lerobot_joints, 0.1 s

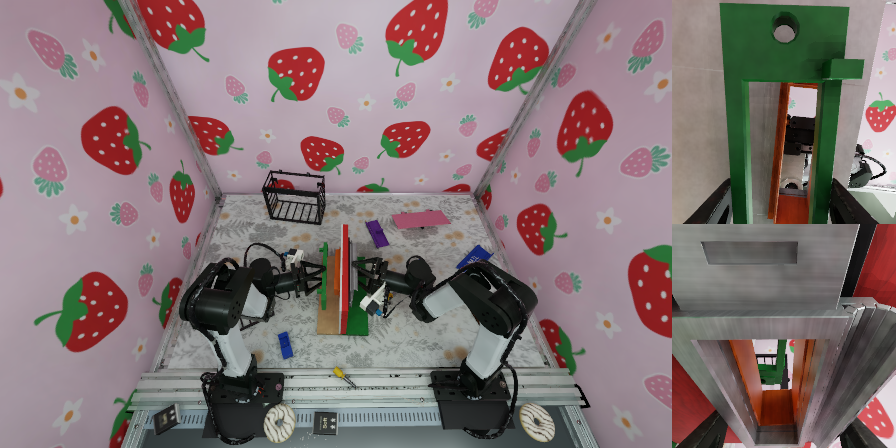R joints 33 105 26 78 -40 -90, 280 1 158, 30 95 0, 0 0 100, 72. L joints -10 103 20 76 66 -87, 280 100 134, 24 -97 -5, 8 -3 100, 60. Camera -117 65 878, 62 -1 -78, -1 -100 0
{"right_j1.pos": 32.5, "right_j2.pos": 104.5, "right_j3.pos": 26.5, "right_j4.pos": 78.1, "right_j5.pos": -39.8, "right_j6.pos": -90.3, "right_grip.pos": 78, "left_j1.pos": -9.6, "left_j2.pos": 103.3, "left_j3.pos": 20.0, "left_j4.pos": 75.9, "left_j5.pos": 66.3, "left_j6.pos": -86.9, "left_grip.pos": 66}

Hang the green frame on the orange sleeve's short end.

{"right_j1.pos": 32.5, "right_j2.pos": 104.5, "right_j3.pos": 26.5, "right_j4.pos": 78.1, "right_j5.pos": -39.8, "right_j6.pos": -90.3, "right_grip.pos": 34, "left_j1.pos": -12.2, "left_j2.pos": 103.7, "left_j3.pos": 21.4, "left_j4.pos": 81.6, "left_j5.pos": 64.4, "left_j6.pos": -88.6, "left_grip.pos": 21}
